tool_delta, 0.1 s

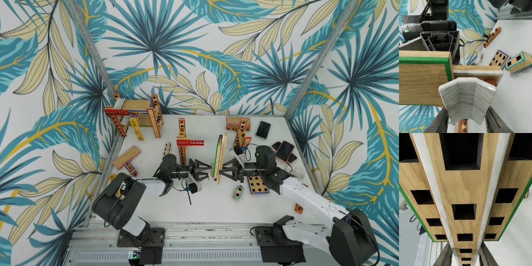R 111 678 341, -96 26 13, 22 37 90, 31. L 52 716 349, 100 5 6, -2 92 -39, 43. Camera 896, 1 78 62, 100 -2 0

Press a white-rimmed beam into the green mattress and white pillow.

R504488503507501497469 L498502494499500500457
